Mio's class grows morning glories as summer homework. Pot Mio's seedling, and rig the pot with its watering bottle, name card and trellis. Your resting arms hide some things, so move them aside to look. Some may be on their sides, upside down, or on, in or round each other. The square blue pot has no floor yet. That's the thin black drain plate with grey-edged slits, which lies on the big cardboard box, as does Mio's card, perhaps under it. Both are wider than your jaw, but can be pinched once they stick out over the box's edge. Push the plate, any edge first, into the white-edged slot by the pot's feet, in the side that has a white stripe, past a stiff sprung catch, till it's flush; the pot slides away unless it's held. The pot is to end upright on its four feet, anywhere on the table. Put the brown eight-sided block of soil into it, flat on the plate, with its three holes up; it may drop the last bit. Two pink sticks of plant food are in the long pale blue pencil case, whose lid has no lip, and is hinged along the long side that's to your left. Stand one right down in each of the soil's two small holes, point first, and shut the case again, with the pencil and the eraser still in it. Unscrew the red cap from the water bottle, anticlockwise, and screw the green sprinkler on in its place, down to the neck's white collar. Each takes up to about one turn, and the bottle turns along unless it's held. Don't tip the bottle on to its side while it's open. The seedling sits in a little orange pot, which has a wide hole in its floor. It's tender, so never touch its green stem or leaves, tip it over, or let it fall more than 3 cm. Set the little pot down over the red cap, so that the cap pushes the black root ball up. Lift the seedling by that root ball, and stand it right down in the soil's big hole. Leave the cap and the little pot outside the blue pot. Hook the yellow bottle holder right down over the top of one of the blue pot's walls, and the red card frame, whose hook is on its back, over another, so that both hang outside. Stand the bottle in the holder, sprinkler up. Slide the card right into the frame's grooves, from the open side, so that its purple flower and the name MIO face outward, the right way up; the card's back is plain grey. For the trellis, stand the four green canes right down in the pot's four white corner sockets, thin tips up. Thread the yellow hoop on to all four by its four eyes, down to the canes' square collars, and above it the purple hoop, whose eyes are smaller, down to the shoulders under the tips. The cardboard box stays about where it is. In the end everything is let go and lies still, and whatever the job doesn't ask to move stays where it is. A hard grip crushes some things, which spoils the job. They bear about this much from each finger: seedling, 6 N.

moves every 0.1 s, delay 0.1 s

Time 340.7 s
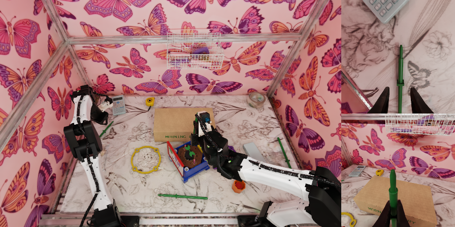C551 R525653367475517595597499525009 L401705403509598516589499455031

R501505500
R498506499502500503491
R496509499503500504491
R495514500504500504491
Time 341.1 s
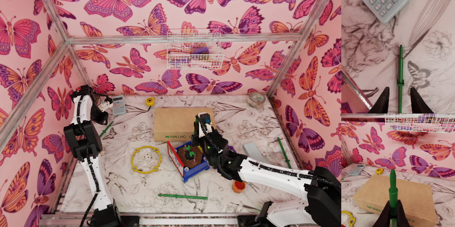C551 R526655367475518595597499525009 L401705403509598516589499455031

R496516501504500504491
R497515501504501504491
R497514500504500504491
R497512500504500504491
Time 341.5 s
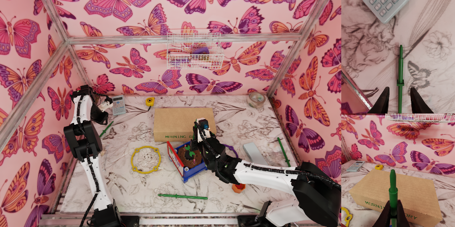C551 R525664367475518595597499526009 L401705403509598516589499455031

R498510500503501503491
R498504500502501502491
R499500500
hold
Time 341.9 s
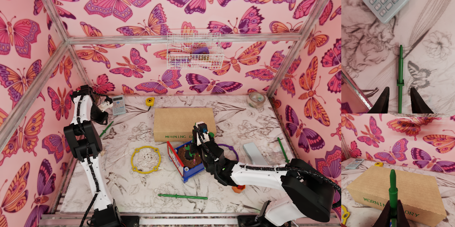C551 R525670367475518595597498526009 L401705403509598516589499455031

hold
R499499500
R499498500
R499498500
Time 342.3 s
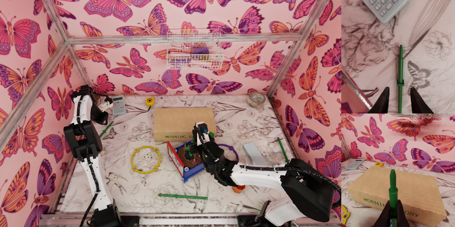C551 R525670367475517595597499526009 L401705403509598516589499455031

hold
hold
hold
hold
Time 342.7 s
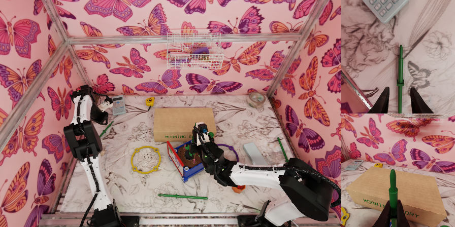C551 R525670367476516596597499525009 L401705403509598516589499455031

hold
R500499500500500500514 L500504502
R500499500500500500514 L500508505501500501500
R500499500500500500512 L500517508
L500526511502500501500
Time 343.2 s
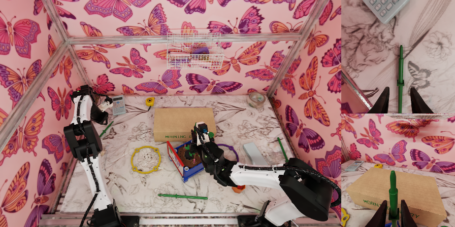C551 R525669367476515596597500525021 L401705404509598517589500455031

R503501494 L501531511
R505501488499501498500 L503536511
R512501477497502496500 L504533509
R518499469496503494500 L504531507499500500500
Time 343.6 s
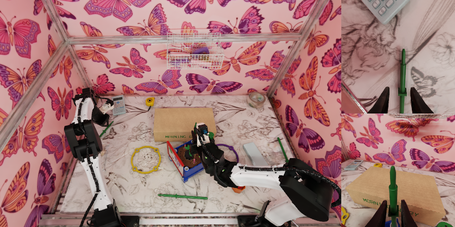C551 R526670366476516596597498524022 L401711405508598518589500455031

R514495477497501498500 L504525504
R507496488499500500500 L503522502497500499500
R503503496 L504522500496500499500
R501507497 L504521499496500499500
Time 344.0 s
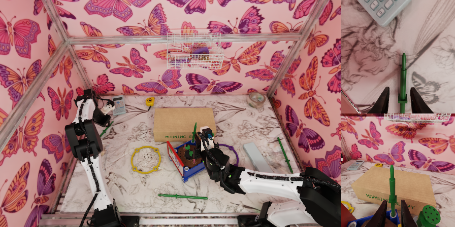C551 R528666359477516596597499524022 L401712406508598519589501455031

R501506497 L503521500497500499500
R500505498 L503521500497500499500
R500505498 L503521500496500499500
R500504498 L503520500496500499500
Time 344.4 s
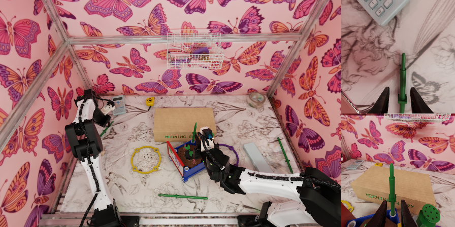C551 R529667359477516596597499524022 L401713405508598519589501455031

R500504498 L503518500497500499500
R500504498 L502509502
R501503499 L500500503
L499498502
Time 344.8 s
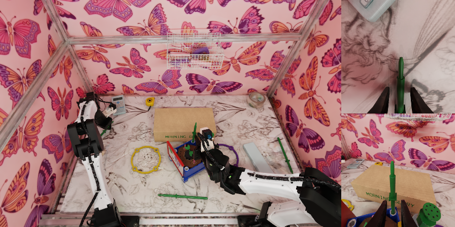C551 R528668359476517596597498524022 L402718405509598515589498455031

L499498501
L499498501
L500498500
R500498500 L500498500
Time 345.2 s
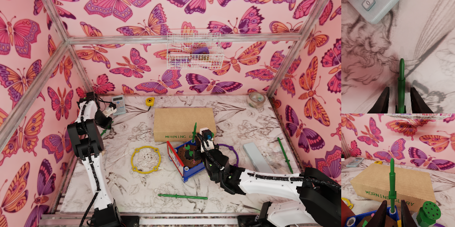C551 R529668359476518596597498524022 L402718405509598516589499455031

R500498500 L500498500
R500498500
R500498500
R500498500
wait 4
R517507498492502490500 L500498500500500500470
R535515495485504480500 L500498500500500500470
R549510495481506475500 L500498500500500500489
R556504497480507474500 L500499500500500500492
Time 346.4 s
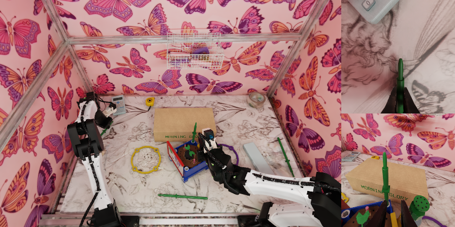C551 R534669357480526595597491522022 L402718405509598516589499455009

R557503498479507474500 L500498500500500500492
R559506496477507474500 L499498500500500500492
R558511497476506476500 L500492498499500500492
R557513497476505478500 L501486495498500500492
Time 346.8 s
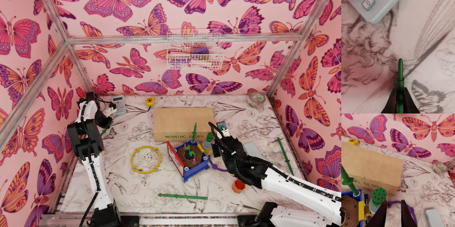C551 R552665358497543590596476514022 L402718405509598516589499455009

R555518497476505481500 L507473499505501498492
R552520497477504483500 L512463503511501495492
R549523498476503487500 L524442508524503491492
R547525499475502490500 L533425515536505488492
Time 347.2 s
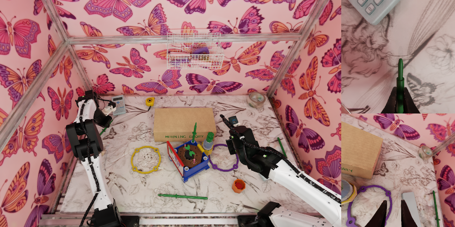C551 R571668359515560579592463510022 L404712404512598518589498455009

R545527500474502493500 L542413511544507485492
R544527500474502495500 L547406510548508484492
R544527500474502498500 L552409505546509484492
R544526500474502500500 L556413501544509485492
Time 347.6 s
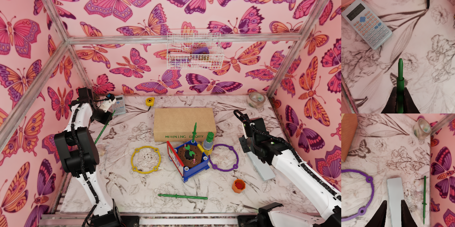C551 R589676360526576560591460511022 L416689402525583550588503452009

R544526500474502503500 L560423493539510486492
R544527499475502505500 L563430486534510486492
R544527498475503508500 L566436482530510486492
R543527497476503510500 L568439478528511485492
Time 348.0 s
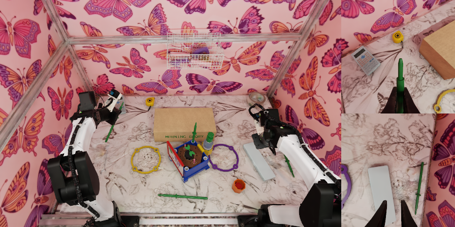C551 R606684361529588538593465510022 L435668396539559571584508447009

R543526497477503513500 L569441475526512484492
R542527496477504515500 L568440474525513483492
R541527495478505518500 L567438474525514481492
R539527494479505521500 L567438473524515480492
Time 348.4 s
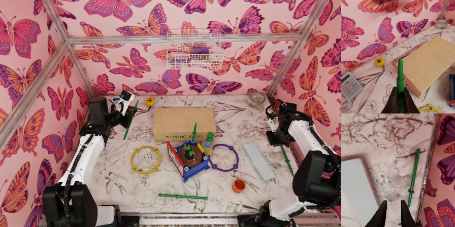C551 R625692363522596516597477505022 L458653385556537574578507438009

R535526492482505521500 L566438471523516478492
R531524491484505521500 L565436470522517477492
R520518492488503517500 L562437469521518476492
R512514494491501514500 L560437467520518475492
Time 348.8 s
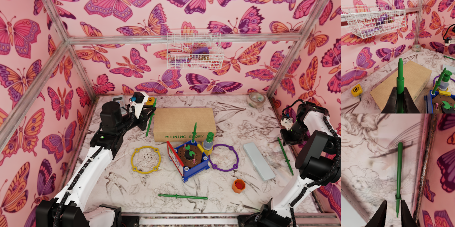C551 R642700364508600503600492496022 L482638375574512566567503425009

R501508493494499510500 L551453467518517476492
R496506494495498507500 L542466468516515478492
R494505493496498506500 L523495473513510483492
R494505493496498506500 L510516478511506487492
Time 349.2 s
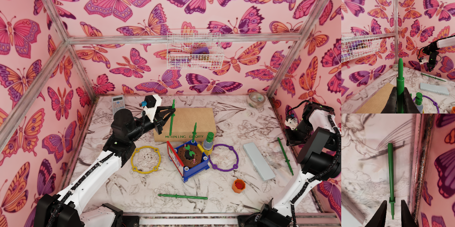C551 R645701365504600500600496495022 L500629364586490550550500414009

R494505493496498506500 L499533482509502491492
R494505493496498506500 L495537483509500493492
R494505493495499506500 L495529489507499495492
R494505493495499505500 L497520495506499497492
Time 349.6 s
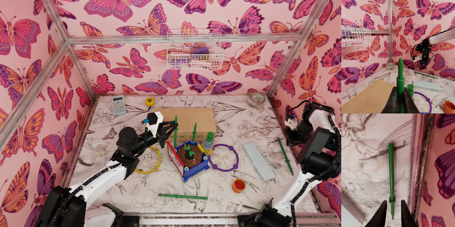C551 R645701365503600500600497495022 L502645358587487547547496412009

R495505494496499505500 L498506499505499497492
R495504494497499504500 L498502500504498498492
R497502496 L498499500504498498492
L498498500504498498492
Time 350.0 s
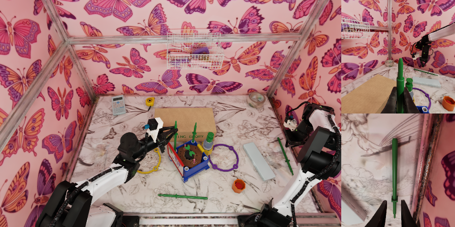C551 R644703363499600497600501496022 L502650358588487547546496412009

L498497500504498498492
L498497500504498498492
L497498500504498498492
L497497500504498498492
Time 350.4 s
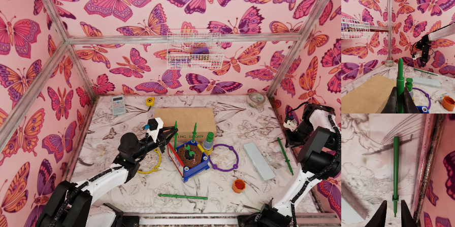C551 R644703363498600497600502496022 L502650358587487547546496412009

L498497501504499498492
L499496501504499498492
L499496501503499499492
L499497500
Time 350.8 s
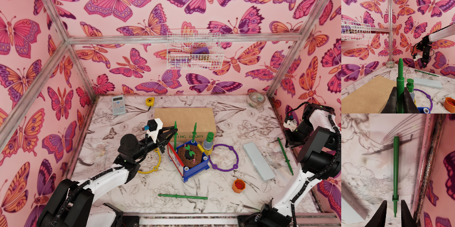C551 R644703363498600497600502496022 L502650358587485547547497412009

L499498500
hold
hold
hold
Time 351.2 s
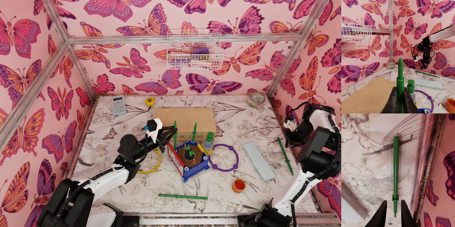C551 R644703363498600497600502496022 L501650358586484548548497412009

L499501499501501500492
L498502500
L498506500
L500510501
L500510501
L500507501
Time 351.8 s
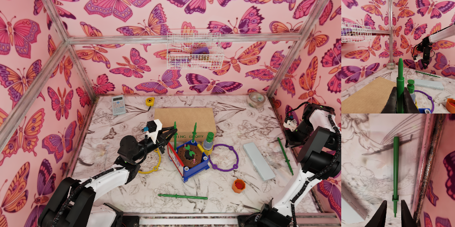C551 R644703363498600497600502496022 L501651358586483547548498412009

L499502500
hold
L499502500
L499503501
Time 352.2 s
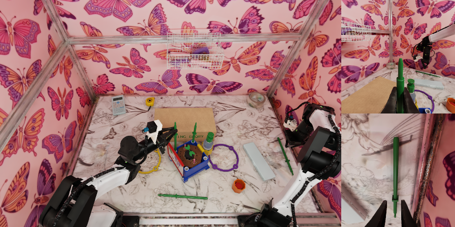C551 R644703363498600497600501496022 L501651358587483547548498412009

L499503501
L500503501
hold
hold
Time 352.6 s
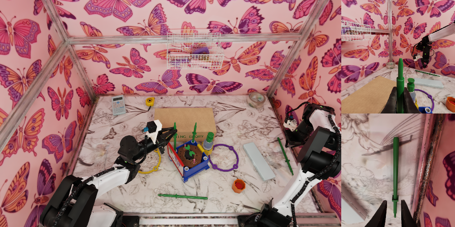C551 R644703363498600497600501496022 L501652358587483546547498412009

hold
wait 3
L499501499
L498501499
L498504499
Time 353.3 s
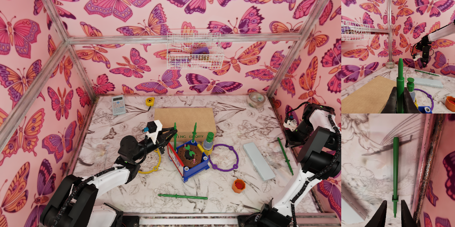C551 R644703363498600497600501496022 L501652358587483546546498411009

L499505499
L501508498502500499492
L502510498503500499492
L502514498504500499492
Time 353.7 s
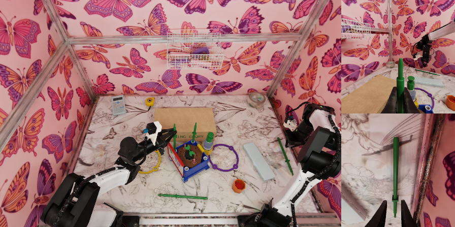C551 R644703363498600497600501496022 L501654358587483546547499412009

L502516498505499499492
L501517498505499498492
L501516497506499498492
L500514498504499499492
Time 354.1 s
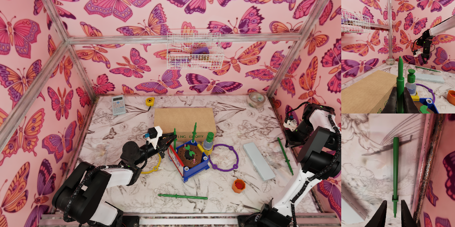C551 R644703363498600497600501496022 L501663358587484546547498412009

L500511499504499499492
L501507499502499500492
L501506500500499501492
hold
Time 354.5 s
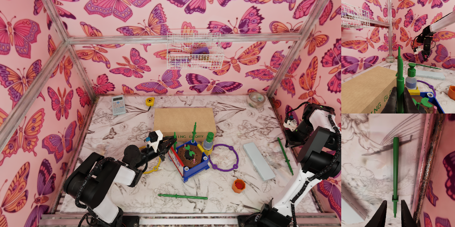C551 R644703363498600497600501496022 L501669358587484546547498412009

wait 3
R501505501501500499507 L501500500500499500514
R502509503501500499507 L501500500500499500514
R503519504502500499500 L501500500500500500512
R503527503
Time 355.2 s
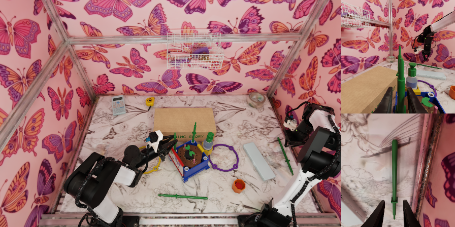C551 R644703364499600498600500496028 L501669358587484547548498412022

R502532501 L497499497499501501500
R501532501 L494497494498502501500
R500526499 L485492488496503502500
R500520498500500499500 L478489484494504503500
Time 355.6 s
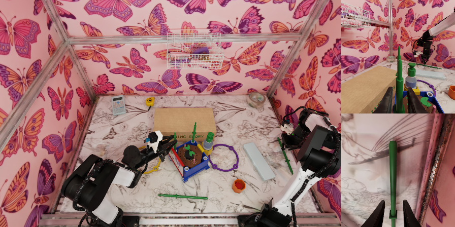C551 R644712364499600498600501496028 L500668357587484547548498412022

R499512497500500500500 L481487489497502501500
R499507497499500500500 L490490494499501500500
R498504496 L498503500497501500500
R498504496 L499508502495501501500
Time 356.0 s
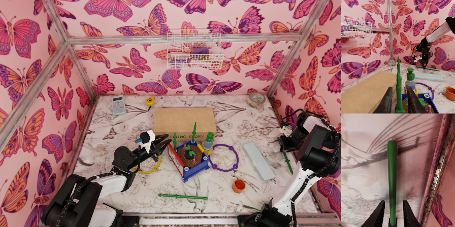C551 R644715364499600498600501496028 L495660353586482547548502412022

R498504496 L499506501496501500500
R498504496 L499506501496501500500
R498504495 L499505501497501500500
R499503496 L499504501497501500500
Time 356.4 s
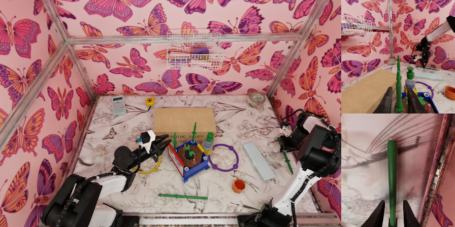C551 R644716364499600498600501496028 L495661353587483547548501412022

R499502497 L499504501
L500504501
L500503501
L500502501
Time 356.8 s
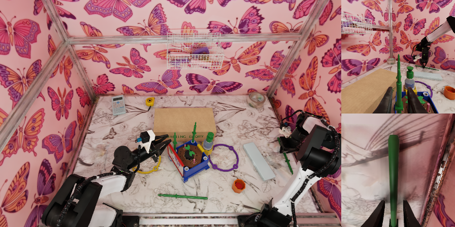C551 R644717363499600497600501496028 L494661354587484547547499412022

L500501500
hold
hold
R500499500500500500471 L503498501499500501508
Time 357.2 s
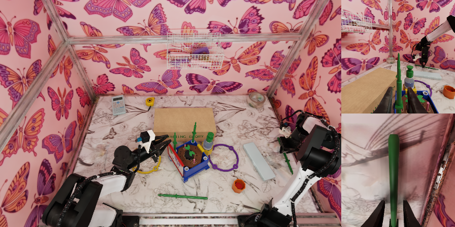C551 R644717363499600497600501496028 L494662354587484547547498412022

R500499500500500500471 L505496502498499503508
R500499500500500500489 L509484501497498505505
R500499500500500500492 L512469501499497507500
R500499500500500500491 L516451500504497508500
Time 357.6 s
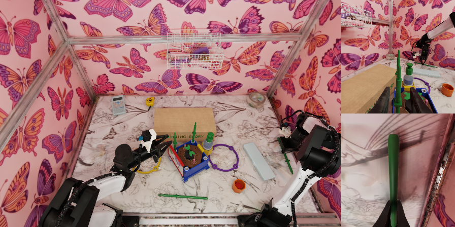C551 R644717363499600497600501496009 L495661354587489547547496412030

R500499500500500500491 L516449500505496509500
L520452500507494511500
L523454498509493513500
L531458496516491515500
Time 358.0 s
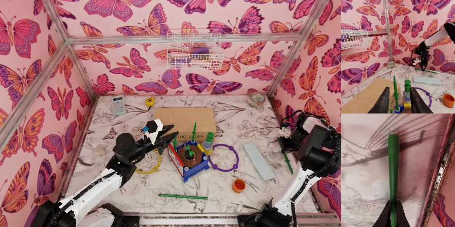C551 R644717363499600497600501496009 L502641352588489546547507412030

L535461494521490517500
R499494498499500501491 L541471492526490520500
R498488497 L545479493530489522500
R491479496498499501491 L548488491532490524500
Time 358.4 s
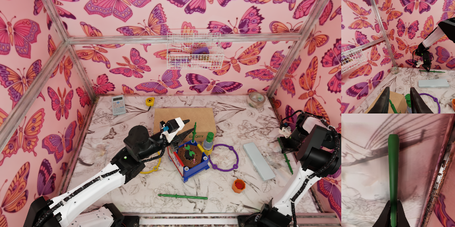C551 R644717363499600497600501496009 L514629347588492546546527416030

R486472496498498501491 L550490489534491525500
R472467496499496500491 L550490488536493525500
R460465497501494499491 L550489488537495524500
R441466493500492500491 L547494488537496522500
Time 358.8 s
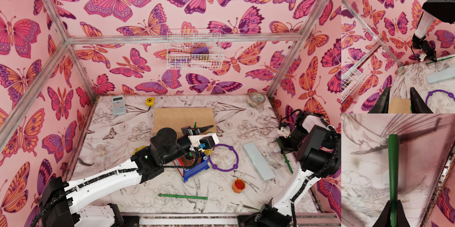C551 R639712361497600493600503499009 L535629340589501545534565432030

R428471485498491502491 L546499487536497520500
R422476480496491502491 L538508488533497515500
R422479479496492502491 L533513490529498509500
R422480479496493502491 L522517493524499502500
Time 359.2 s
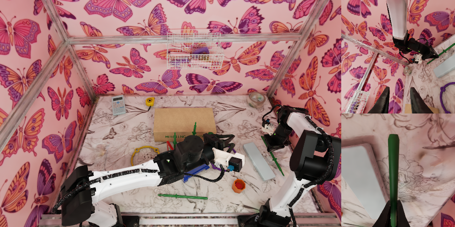C551 R616704359498600491599503513009 L552635334589509544514588455030

R423481479496493503491 L516524495519499498500
R423482479495494503491 L511532495515499497500
R424482478495494504491 L511533495513499496500
R433484480496496503491 L511532494512500495500
